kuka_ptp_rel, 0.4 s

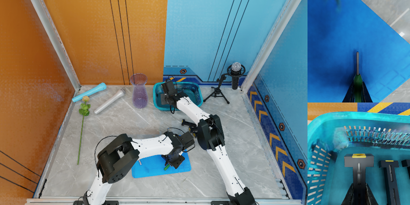R joints 28 154 139 -33 15 16, 610 -37 48, 69 7 -72, 11 -99 1, 16. L joints -59 118 83 -49 -2 -14, 212 -43 16, 9 -9 -99, -71 -70 0, 11. Camera -132 55 900, 64 0 -77, 0 -100 1

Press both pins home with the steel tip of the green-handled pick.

R: PTP_REL {A1 -0.07, A2 0.24, A3 0.14, A4 -0.08, A5 -0.03, A6 -0.02}
R: GRIP(0.0)
L: PTP_REL {A1 -0.11, A2 0.09, A3 0.14, A4 -0.09, A5 0.09, A6 -0.02}
L: GRIP(0.0)
